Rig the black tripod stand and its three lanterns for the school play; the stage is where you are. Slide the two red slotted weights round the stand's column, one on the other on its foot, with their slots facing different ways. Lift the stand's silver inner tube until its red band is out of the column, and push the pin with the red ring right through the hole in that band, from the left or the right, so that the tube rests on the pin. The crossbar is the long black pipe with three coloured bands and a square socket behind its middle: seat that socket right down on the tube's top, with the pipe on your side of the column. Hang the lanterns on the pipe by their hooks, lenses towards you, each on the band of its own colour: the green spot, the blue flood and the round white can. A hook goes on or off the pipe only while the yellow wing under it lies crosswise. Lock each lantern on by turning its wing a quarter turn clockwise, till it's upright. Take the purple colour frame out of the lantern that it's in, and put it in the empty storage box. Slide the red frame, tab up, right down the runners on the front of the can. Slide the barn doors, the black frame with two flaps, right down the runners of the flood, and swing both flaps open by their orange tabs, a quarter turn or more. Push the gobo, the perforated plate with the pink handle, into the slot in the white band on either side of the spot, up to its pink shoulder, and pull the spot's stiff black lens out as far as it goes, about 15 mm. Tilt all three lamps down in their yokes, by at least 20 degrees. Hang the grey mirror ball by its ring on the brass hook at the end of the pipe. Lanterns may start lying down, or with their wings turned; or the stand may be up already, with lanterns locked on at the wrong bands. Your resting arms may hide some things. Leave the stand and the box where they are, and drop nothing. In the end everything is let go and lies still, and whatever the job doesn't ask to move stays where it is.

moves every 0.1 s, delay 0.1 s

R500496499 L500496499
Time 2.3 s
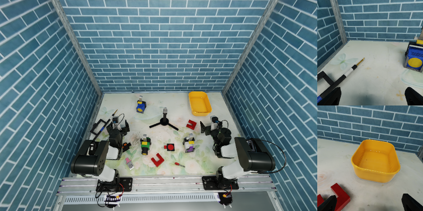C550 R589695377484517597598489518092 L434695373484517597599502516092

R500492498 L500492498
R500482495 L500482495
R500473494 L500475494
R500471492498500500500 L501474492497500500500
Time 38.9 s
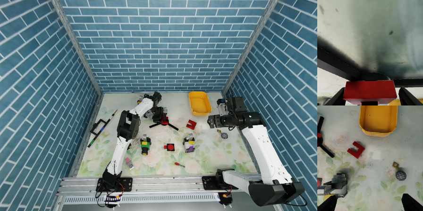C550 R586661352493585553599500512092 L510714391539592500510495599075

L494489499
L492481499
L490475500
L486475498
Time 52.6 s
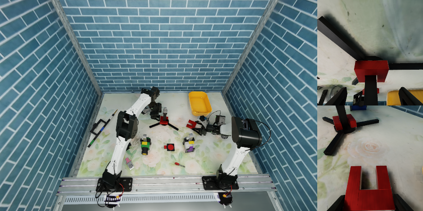C550 R570718380421542545549500587064 L506703391538593499510497599075

R500501498500500500460
R500501498500500500460
R500501498500500500460
hold
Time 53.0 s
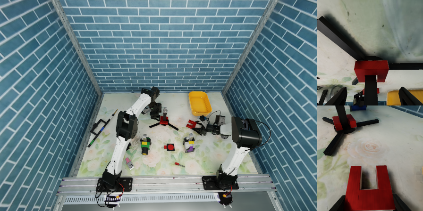C550 R570718380421541545549500587062 L506703391538593499510497599075

R500501498
R500501498
R500501498
hold
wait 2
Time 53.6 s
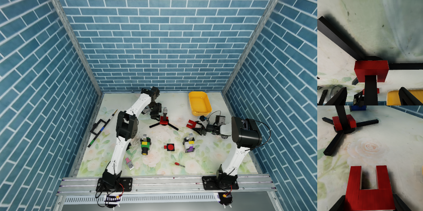C550 R570718380421541545549500587062 L506703391538593499510497599075

R500501498
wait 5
R500492498 L498494500
R500484498 L496489500
R500467498 L492480501
R499451500 L488475501
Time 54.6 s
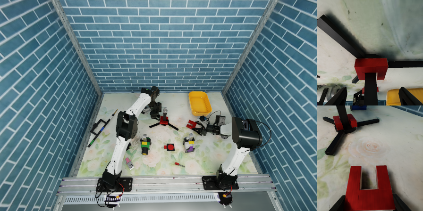C550 R570718379421543544549501587062 L506700391538593500510496599075

R487445506503494502490 L486478500
R474441515507488503490 L485486497
R474448520510488503490 L488499494495500502500
R466454519511485504490 L492505494495500502500
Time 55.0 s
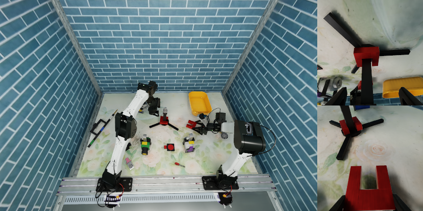C550 R567712377421548538547508588062 L504690393539592503510492599075

R462461517510484505490 L494506496496500501500
R458463519510483506490 L495504498
R457465520510482507490 L496504500
R461467518509483507490 L496504501
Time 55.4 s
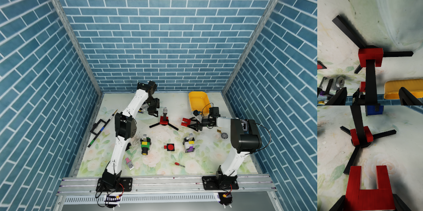C550 R557708380417549527534507594062 L503690391538592501510495599075

R466466516509485508490 L497504501
R473465514509488509490 L497506501
R476465512509489509490 L498506501
R477465512509489510490 L498506501
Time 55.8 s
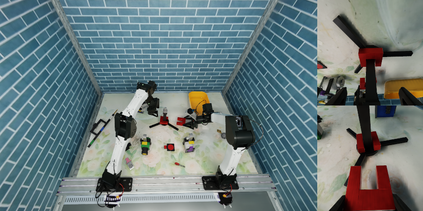C550 R549708382415550518524507597062 L502690391538592501510495599075

R477465513509489510490 L498506501
R478464512509490511490 L498506501
R479464511509491511490 L498507501
R482464510509492512490 L498506501
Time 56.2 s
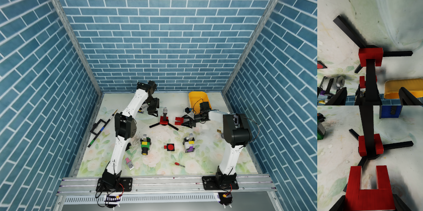C550 R546708383415551513519507598062 L502689391538592501510495599075

R482463511509492512490 L498507501
R481463511508492512490 L498507501
R480462512509492512490 L498507501
R481462510509492512490 L498507501
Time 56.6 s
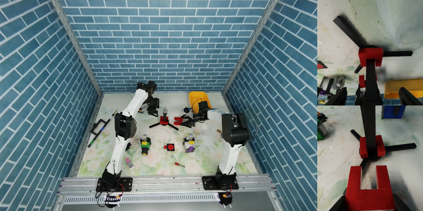C550 R544708383414551510516508598062 L502689391538592501510495599075

R484463509509493512490 L497507501
R486464509508494512490 L498507501
R487464510508494512490 L498506501
R488464510508495512490 L498506500
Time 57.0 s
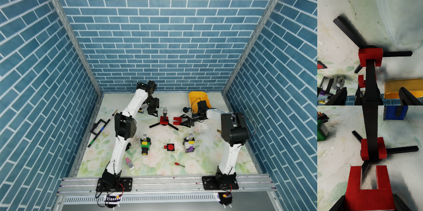C550 R542707383414551509515508599062 L502689391538592501510495599075

R487464510509495512490 L499506500
R487464510509495512490 L499505500
R488464510509495512490 L499505500
R488464510509495512490 L499505500
R488464510509495512490 L499505500
R488464510509495512490 L499505500
R487464510509495512490 L499505500
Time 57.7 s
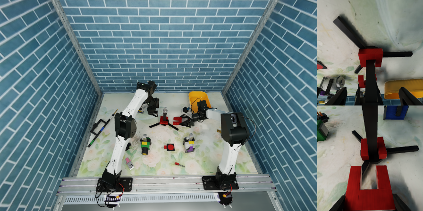C550 R542707384414551508514508599062 L502690391538593501510495599075

R488466509508495512490 L499505500
R490472505506496510490 L499505500
R492478501504496509490 L499504500
R493480501504496508490 L500503500
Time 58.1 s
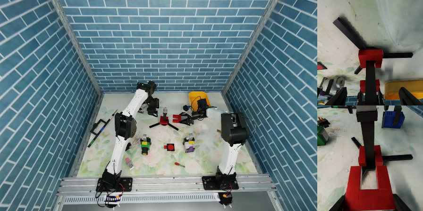C550 R541704386412547509513504599062 L502690392538593500510496599075

R493480501504497508490
R493481501504497507490
R493481501504497507490
R493481500503497507490
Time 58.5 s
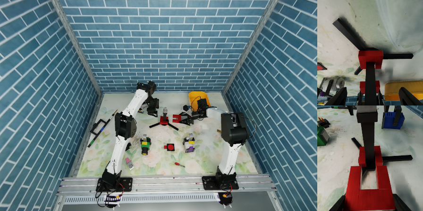C550 R541703386412547509513504599062 L502691392538593500510496599075

R493481500503497507490
R493481501503497507490
R493481500503497507490
R493481500503497507490
R493481500503497507490
R493481501503497507490
R493481500503497507490
R494482501503497507490
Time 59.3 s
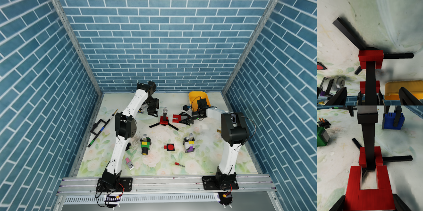C550 R541703386412546509512504599062 L502691392538592500510496599075

R494483501503497506490
R495483502503498506490
R495484502503498506490
R495484502503498505490
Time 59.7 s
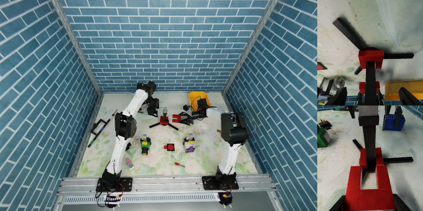C550 R540703386411545509512504599062 L502691392538592500510496599075

R495484501503498505490
R496484501503498505490
R496484501503498505490
R495484501503498505490
R495484501503498505490
R495484501503498505490
R496485501503498505490
R496484501503498505490
R496485501503498505490
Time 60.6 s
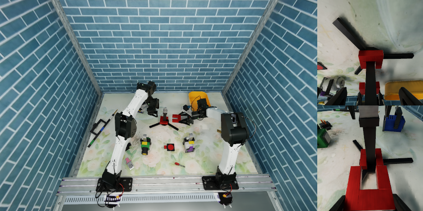C550 R540702386411545508511504599062 L502691392538592500510496599075

R496486502503498504490
R497487502503498504490
R497487502503499504490
R497488501502499504490
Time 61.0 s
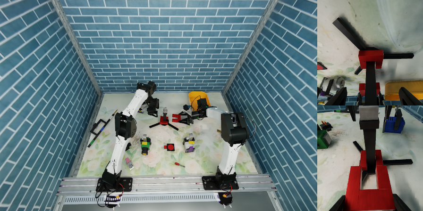C550 R540702386410544508511503599062 L502691392538592500510496599075

R497489501502499504490
R497489500502499503490
R497489500501499503490
R497489500501499503490
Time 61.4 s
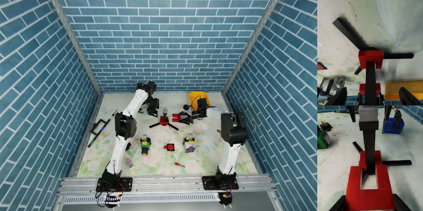C550 R540701386410543509511503599062 L502691392538592500510496599075

R498489500501499503490
R498489500501499503490
R498489500501499503490
R498489500501499503490
R498489500501499503490
R498490500501499503490
R498491500
R499493500
R499495500
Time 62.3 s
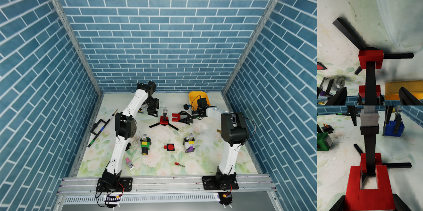C550 R539700386409542508510502599062 L502691392538592500510496599075

R500495500
R500495500
R498501501
R496507502
R493515504
R491522504501500501490
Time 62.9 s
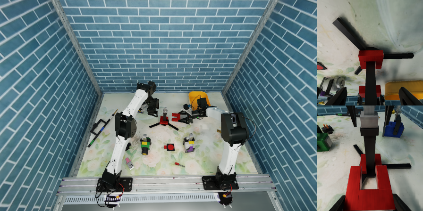C550 R539700387409541508510501600062 L502691392538592500510496599075

R493524503
R493527501
R492526499497501500490
R490523499
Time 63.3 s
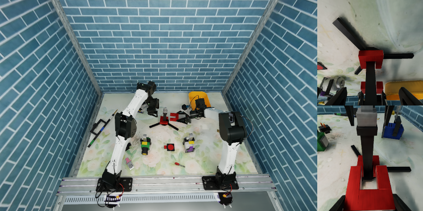C550 R536702388409539509509499600062 L502691392538592500510496599075

R489522499
R492520499498502499490
R494519500498502498490
R495519500497503498490
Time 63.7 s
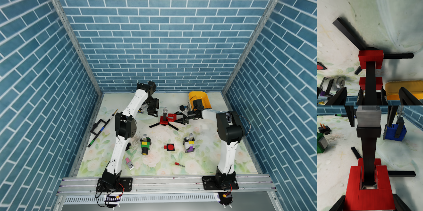C550 R532704388408538508508499600062 L502691392538592500510496599075

R497518501498503498490
R496519501498503497490
R496520501498503497490
R497521501497503496490
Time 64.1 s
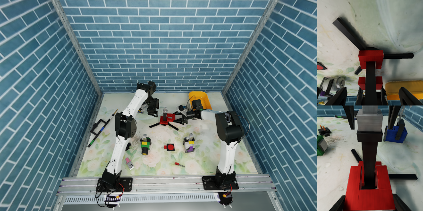C550 R530703388407537508508499600062 L502691392538592500510496599075

R499521501497503496490
R502521502498503496490
R502520502498503496490
R502520502498503496490
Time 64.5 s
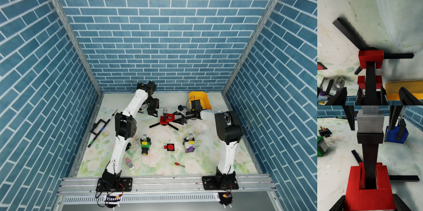C550 R529703388407537507508500600062 L502691392538592500510496599075

R502519502499503496490
R502519502499503496490
R502519502499503496490
R502519502499503496490
R502519502499503496490
R502518502498503496490
R502514501498502497490
R502507501
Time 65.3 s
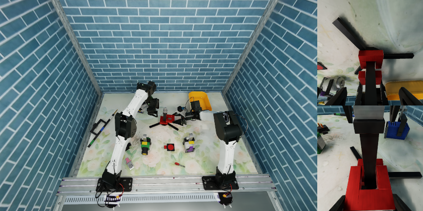C550 R529707388408539508509501600062 L502691392538592500510496599075

R502502501
hold
hold
hold
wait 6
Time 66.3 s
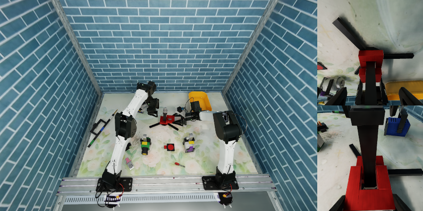C550 R529709388409540508510501600062 L502691392538592500510496599075

hold
R500499501501501500490
R500499501502501499490
R500499501503501499490
R500497502503501500490
R500496502503500500490
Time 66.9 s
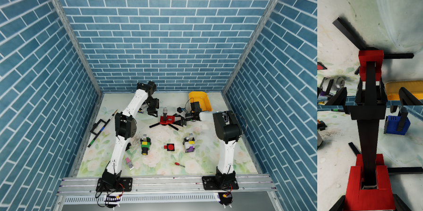C550 R530710388409541509510500599062 L502691392538592500510496599075

R500495502
R500495501
R500495501
R500495501
R500495501
R500495501
R500495501
R500495501
R500495501
R500495501
R500495501
R500495501
R500496501
R500496501
R500496501
R500496501
R500496501
R500496501
R499496501
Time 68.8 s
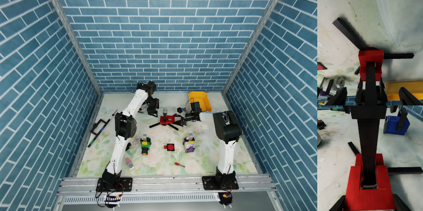C550 R530710388409541510510499599062 L502691392538592500510496599075

R499496501
R499497501
R499498501
R499497501
R499498501
R499498501
R499498501
R499497501
R499498501
R496498501
R494497502
R491497502
R489497502
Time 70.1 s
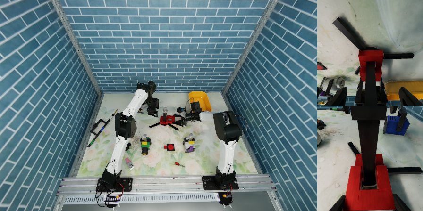C550 R530709388409541510510499599062 L502691392538592500510496599075

R490497503
R493496504
R494496503
R494497503
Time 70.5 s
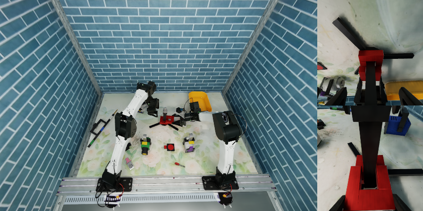C550 R528710388410542510510499599062 L502691392538592500510496599075

R495497503
R495497503
R495497503
R495497503
R495497503
R495497503
R496497503
R497498502
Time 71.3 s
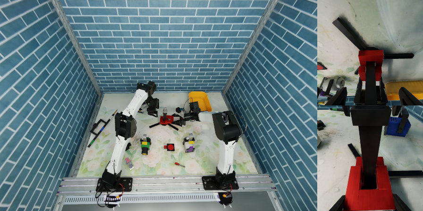C550 R527709388409541510510498599062 L502691392538592500510496599075

hold
hold
hold
hold
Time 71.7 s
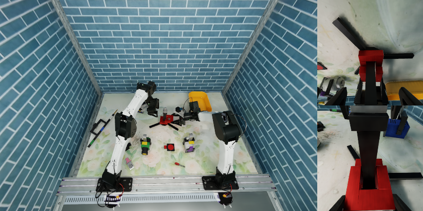C550 R527708389409541510510498599062 L502691392538592500510496599075

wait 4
R500502500
hold
R493501500
R487501501
R488501501
R487502503
R489505503
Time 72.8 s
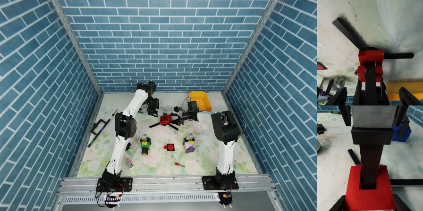C550 R523707389409540510509497600062 L502691392538592500510496599075

R490507503
R491508503
R493512503
R495516503
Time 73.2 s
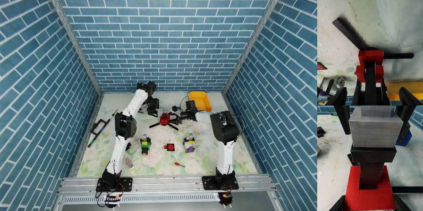C550 R520705389408539510509497600062 L502691392538592500510496599075

R497519503498502498490
R499521502498502498490
R500519502498502498490
R500517501
